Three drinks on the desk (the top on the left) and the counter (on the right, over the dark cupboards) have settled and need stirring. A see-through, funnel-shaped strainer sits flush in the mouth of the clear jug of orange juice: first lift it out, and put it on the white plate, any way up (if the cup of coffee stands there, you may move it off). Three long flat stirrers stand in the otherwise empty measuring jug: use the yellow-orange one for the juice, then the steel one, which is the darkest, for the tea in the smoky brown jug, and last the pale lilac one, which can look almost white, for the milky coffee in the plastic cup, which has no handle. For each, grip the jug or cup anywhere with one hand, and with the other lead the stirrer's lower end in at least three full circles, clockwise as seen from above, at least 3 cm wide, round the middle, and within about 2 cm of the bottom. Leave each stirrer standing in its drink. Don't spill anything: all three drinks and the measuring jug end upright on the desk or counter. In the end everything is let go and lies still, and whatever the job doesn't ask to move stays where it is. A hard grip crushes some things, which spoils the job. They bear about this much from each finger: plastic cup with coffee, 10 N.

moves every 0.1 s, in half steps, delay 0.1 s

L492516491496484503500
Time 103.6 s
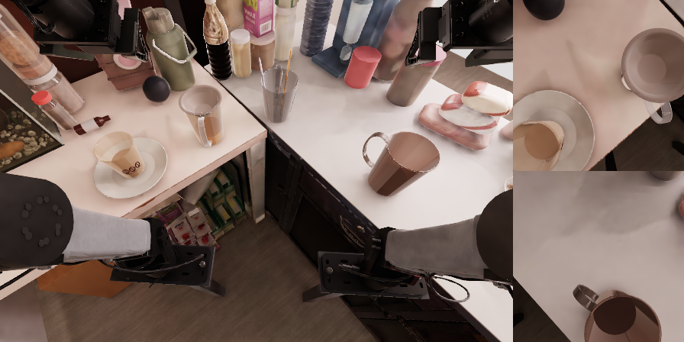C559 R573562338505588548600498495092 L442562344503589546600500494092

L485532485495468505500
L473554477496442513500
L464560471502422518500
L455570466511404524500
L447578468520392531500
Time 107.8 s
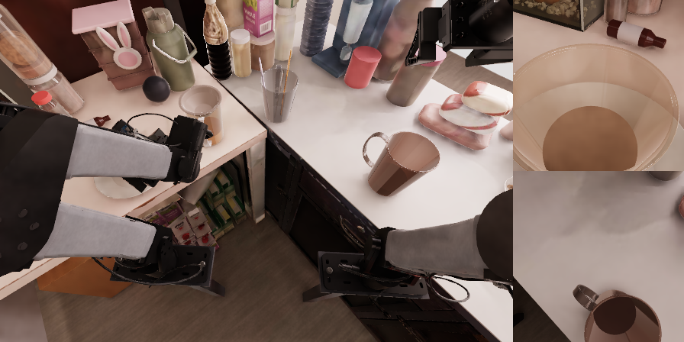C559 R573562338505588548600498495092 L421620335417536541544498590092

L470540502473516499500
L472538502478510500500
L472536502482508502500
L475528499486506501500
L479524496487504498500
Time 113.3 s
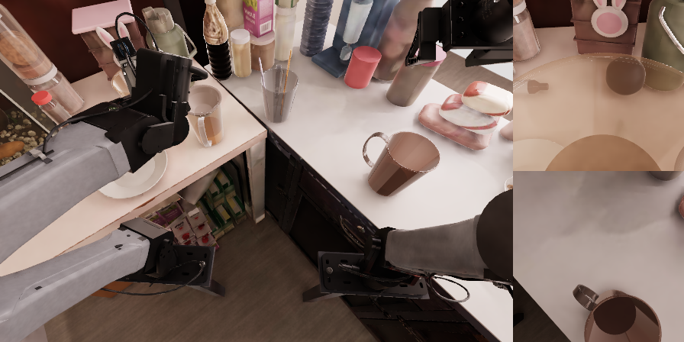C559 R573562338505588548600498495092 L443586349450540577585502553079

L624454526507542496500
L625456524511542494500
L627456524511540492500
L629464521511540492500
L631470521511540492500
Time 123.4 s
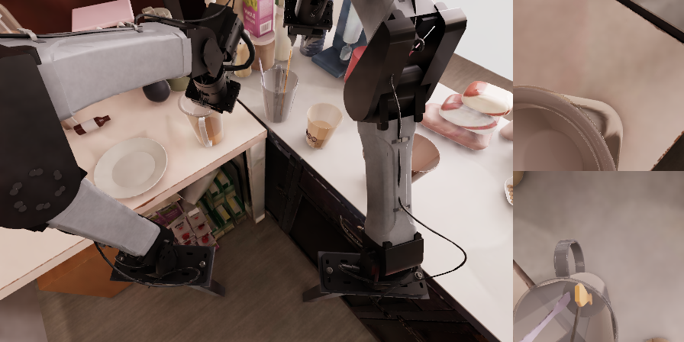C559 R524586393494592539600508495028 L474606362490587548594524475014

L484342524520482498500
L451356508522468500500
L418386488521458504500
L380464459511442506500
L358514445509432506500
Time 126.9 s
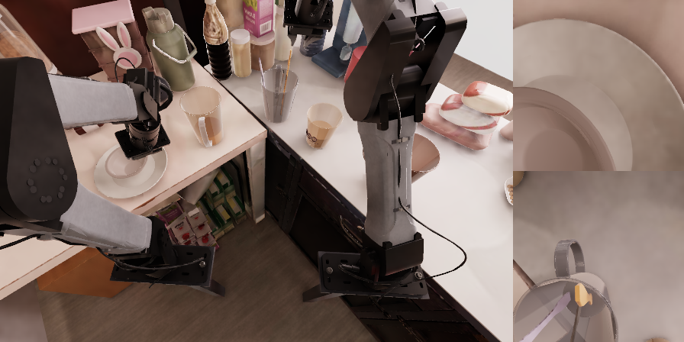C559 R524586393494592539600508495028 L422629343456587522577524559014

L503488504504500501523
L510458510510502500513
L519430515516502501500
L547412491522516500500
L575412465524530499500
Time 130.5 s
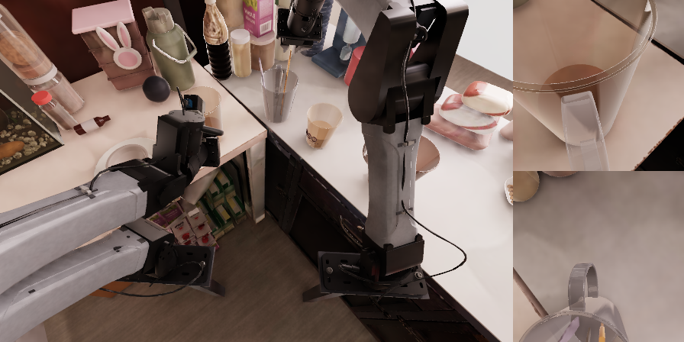C559 R520593398490589545599511501028 L468616345506555583600501493036

R496538509493500497500 L500506500
R495538507493500497500 L498506500
R495540507493500497500 L498504500
R496536503493500497500 L498504500
R498522500
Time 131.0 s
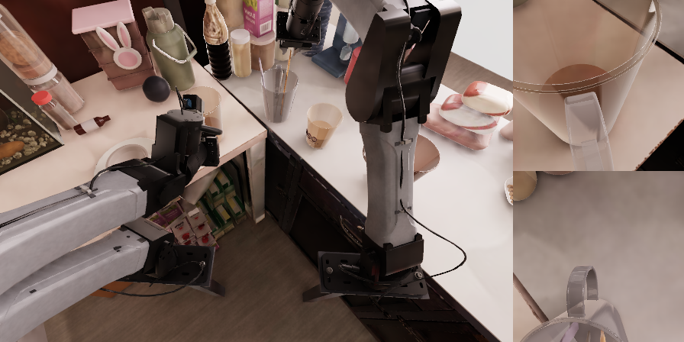C559 R519596399490590543599511501028 L467616345506556583600500493036

R500510500
R502504500
hold
hold
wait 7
R502504500498500500472 L500500500500500502473
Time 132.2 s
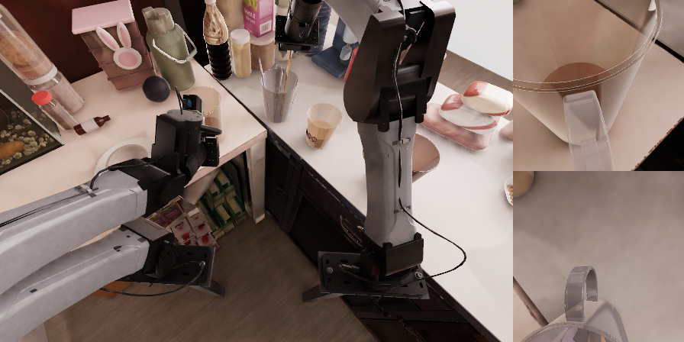C559 R519598399490590542599510501028 L468616345506556582600500492036

R502504500498500500472 L500500500500500502473
R500502500500500500492 L500500500500500500488
hold
hold
hold
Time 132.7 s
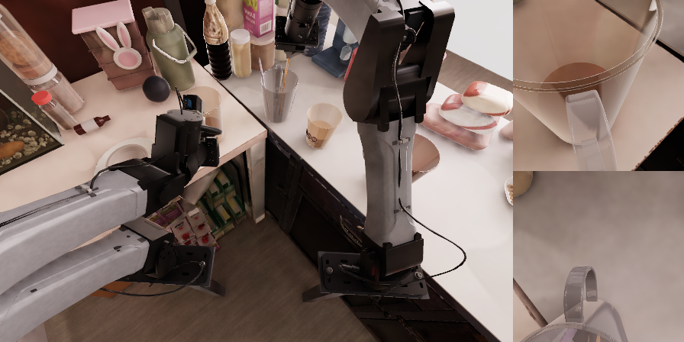C559 R519598399491590542599510501002 L467616345506556582600500492014

R503468504506502499498 L500500500500500500506
R505436507514502497498
R506380501525502493498
R503336495535500491498
R497306466543492479498
R495294444547486470498
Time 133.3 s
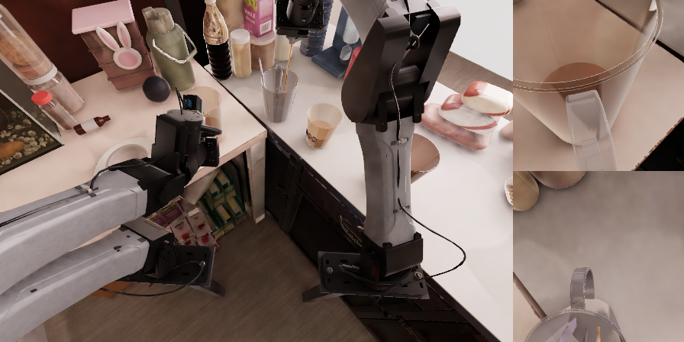C559 R520585399494587549600506500002 L467616345506556582600500492014

R494308407538470458498
R492310389537456452498
R481342375527432460498
R469376365513412471498
R452422373499400486498
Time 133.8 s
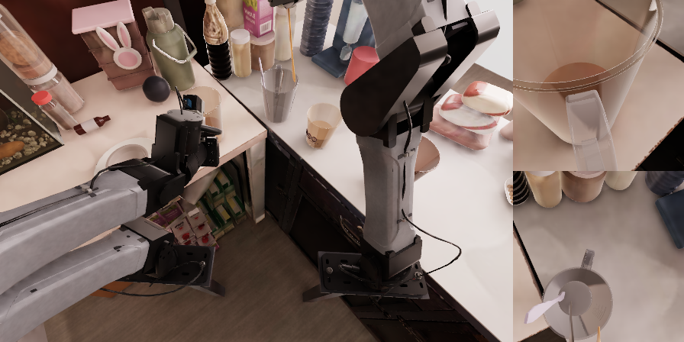C559 R514558380499579561594481527002 L467616345506556582600500492014

R427454388492392502498
R387478412493386514498
R360490422496380521498
R348488434504378530498
R346492445509378533498
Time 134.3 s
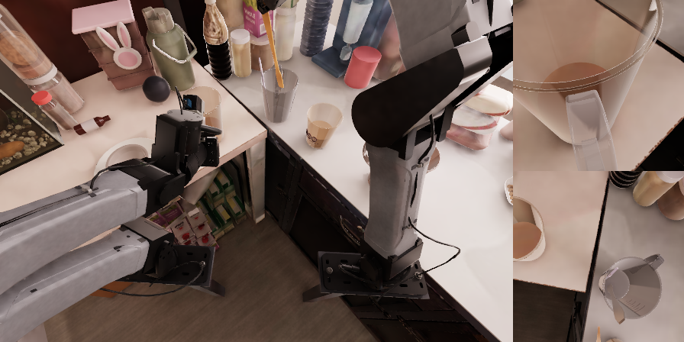C559 R499554364464582544560484579002 L467616345506556582600500492014

R360506452511388535498
R371508454512394538498
R399500453511412536498
R416492460513428534498
R443486469511450526498
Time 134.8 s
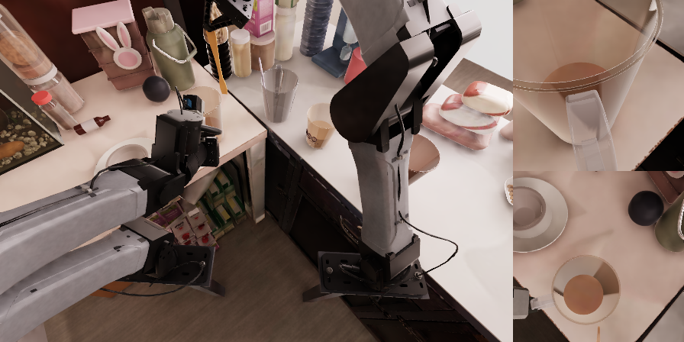C559 R475559360431571515507486599002 L467616345506556582600500492014

R460486475508468519498
R476484480505480513498
R486486482500486510498
R491486484500488508498
R491486485500490508498
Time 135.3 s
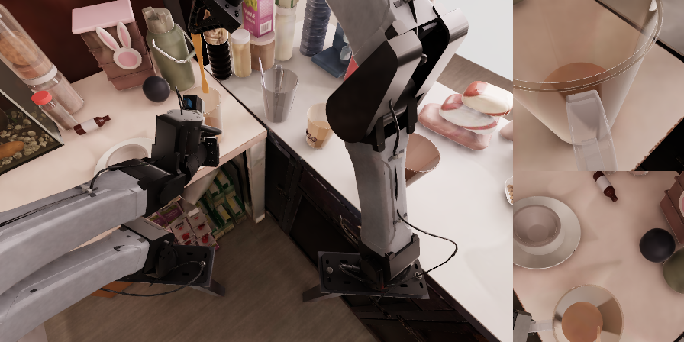C559 R470559359425565508494482598002 L467616345506556582600500492014

R493482485500492508498
R495478483502492508498
R495480485502494508498
R498482488501496506498
R500484492
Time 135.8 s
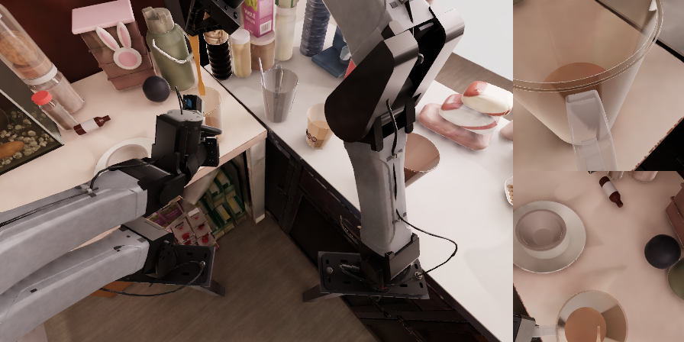C559 R469559358423563505492483598002 L467616345506556582600500492014

R502486491
R503486493
R503488495
R504490497
R502492498
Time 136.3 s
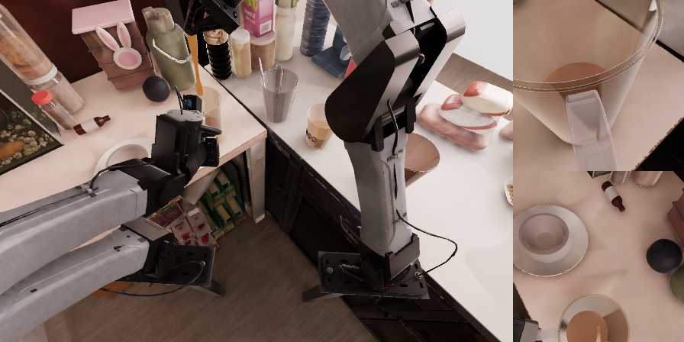C559 R469559358422563504491483598002 L467616345506556582600500492014

R502494498
hold
hold
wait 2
R496540509495502493498
R491576516489502486498
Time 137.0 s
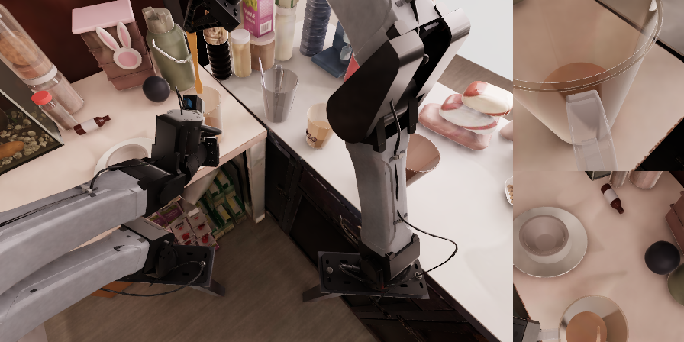C559 R469558357422562505491482598002 L467616345506556582600500492014

R484608522484502481498
R480624531482504479498
R475646538479504478498
R475664540475504474498
R480650533475504474498
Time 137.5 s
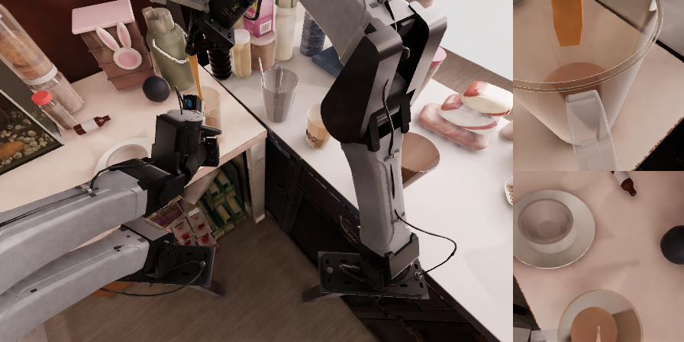C559 R466572359427568499490490599002 L467616345506556582600500492014

R483628528477502478498
R487596517483500485498
R489572508486500491498
R495550505491500494498
R497542505493500493498
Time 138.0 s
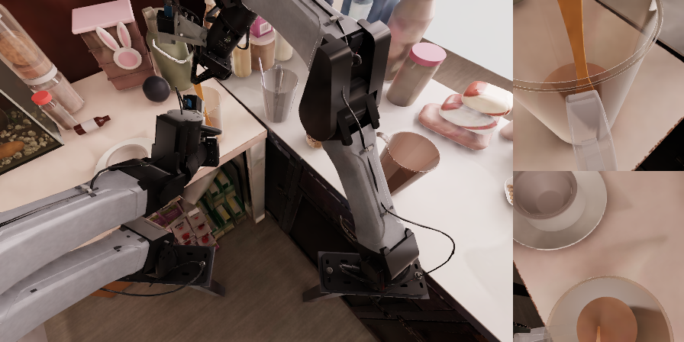C559 R463589361433574491489502599002 L467616345506556582600500492014

R497542505493500493498
R497542505493500493498
R497542505493500493498
R497542507493500495498
R497534507493502495498
R499518504
R501504504
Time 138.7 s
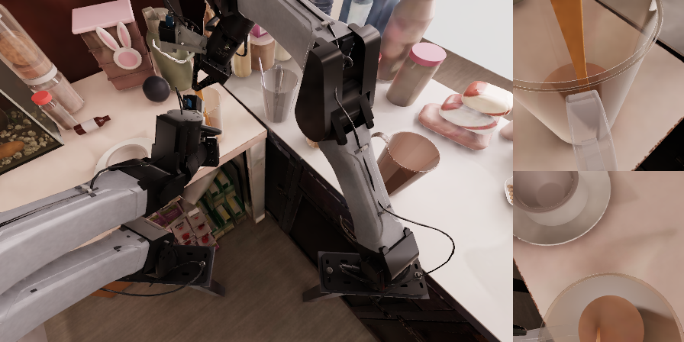C559 R463594362435575488489506599002 L467616345506556582600500492014

R500496502
R500496502
hold
R484494493504496501498
R468490482507492505498
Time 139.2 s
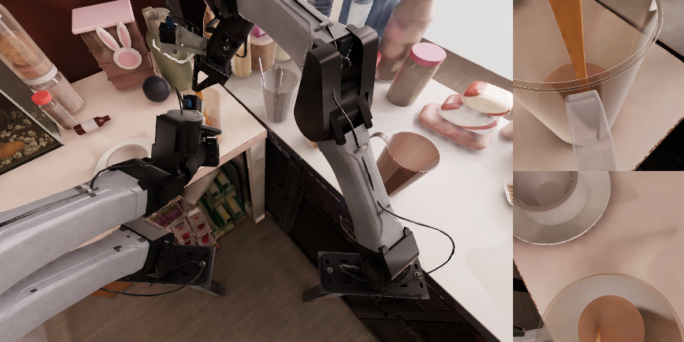C559 R462594362435575488489506599002 L467616345506556582600500492014

R463486497512492508498
R468486514516496511498
R503488546516506511498
R534494560509514506498
R562506547495516497498
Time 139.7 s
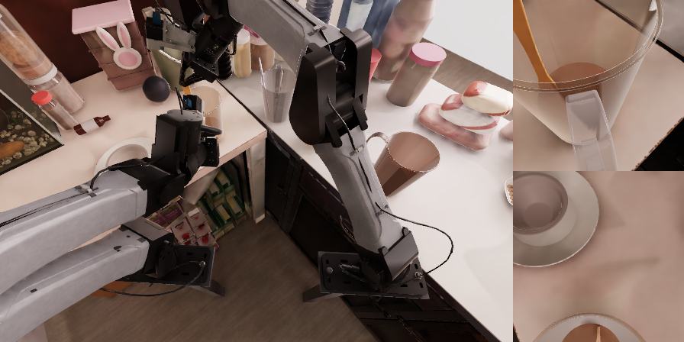C559 R457593364431572493486496599002 L467616345506556582600500492014

R577504540491518494498
R556506503486510491498
R529508472484502489498
R492504451488492492498
R464498442495486497498
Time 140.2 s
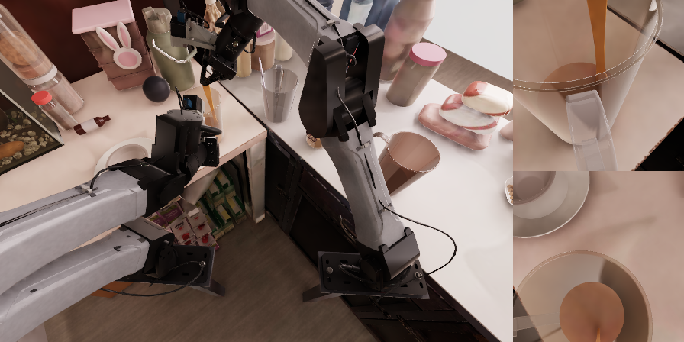C559 R467595366435576491493507600002 L467616345506556582600500492014

R444488456507484505498
R442482475514486509498
R473478518519496513498
R502476549519506513498
R531484555509512506498
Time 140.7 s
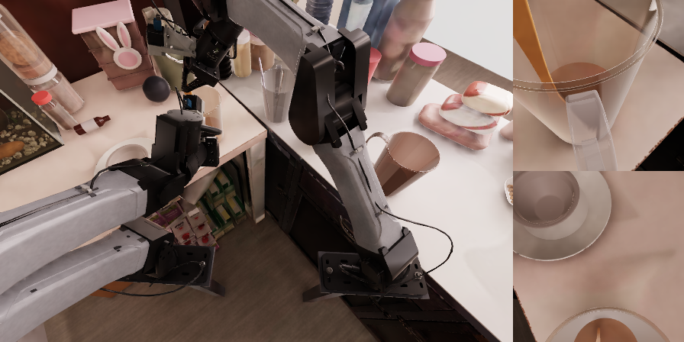C559 R456593362432573491485498599002 L467616345506556582600500492014

R560492557502516502498
R569500539493516495498
R566506515486514491498
R530506478486502491498
R497504454488494492498
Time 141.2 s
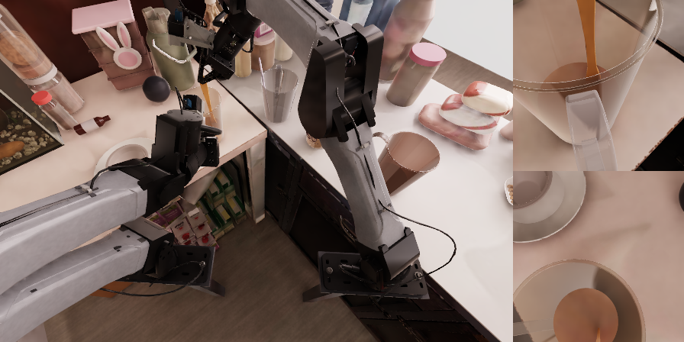C559 R466594367434575493493504600002 L467616345506556582600500492014

R469498449495488497498
R447492447502484502498
R445484472512486508498
R456478503519492513498
R494478542519504513498
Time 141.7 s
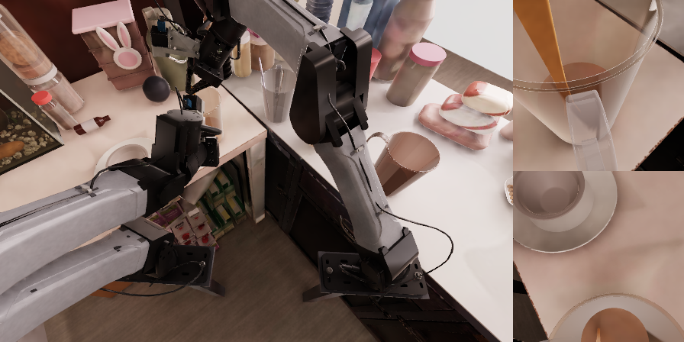C559 R458594360434575488485503599002 L467616345506556582600500492014

R527480562514512509498
R556492558502516502498
R575500550495518497498
R563504518488512492498
R545508489484506489498
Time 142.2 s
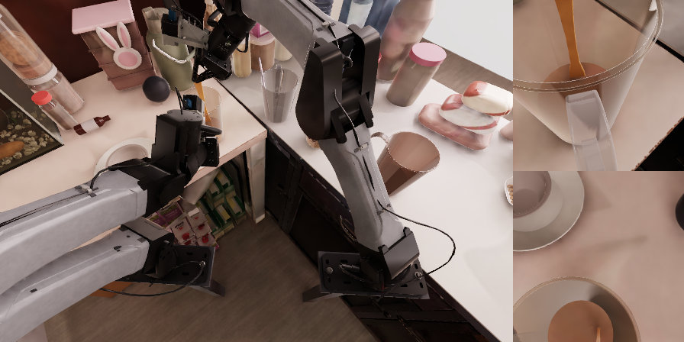C559 R463593368432573495492499600002 L467616345506556582600500492014

R504504458488496492498
R469498447495488497498
R447494451502484502498
R437484460510484508498
R462478504517494513498
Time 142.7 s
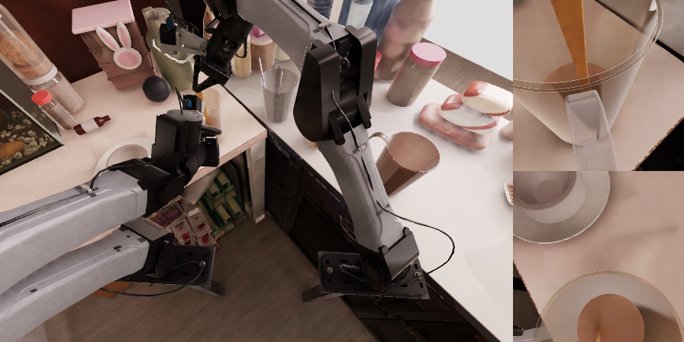C559 R461595361436575488488506599002 L467616345506556582600500492014

R489476539519502513498
R526486548510510508498
R549488560505514505498
R572498522493504507498
R581502478484490511498
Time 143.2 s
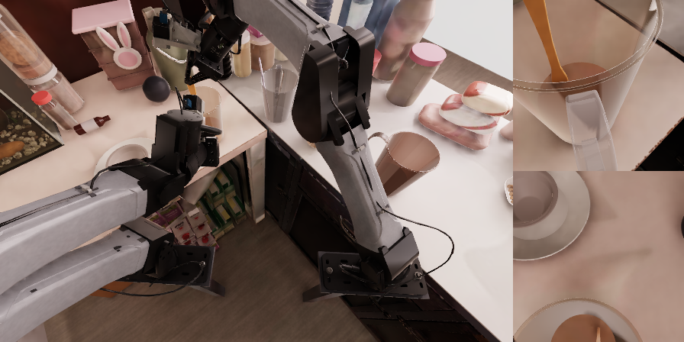C559 R460593367431572495489497599002 L467616345506556582600500492014

R567494458490478522498
R549482458500472533498
R533488483505480527498
R525494503505488517498
R515494505504494511498
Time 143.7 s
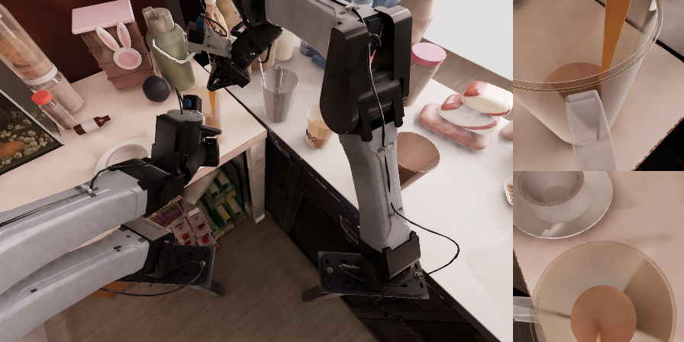C559 R471596364425564485481501598002 L467616345506556582600500492014

R511494502504496507498
R508496500501498506498
R508496500
R508496500
R508496498
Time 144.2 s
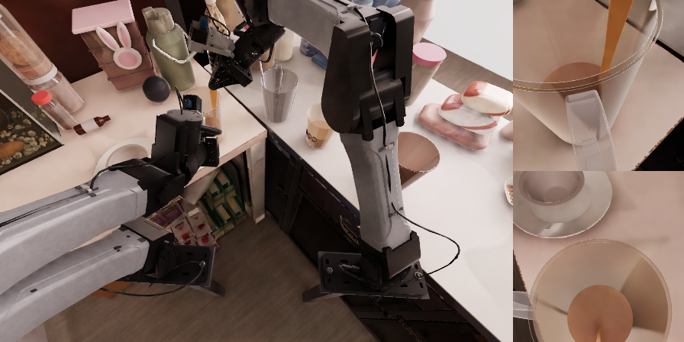C559 R472595365424563485480500598002 L467616345506556582600500492014

R508496498
R505494497
R502494498
R501494496
R500494498
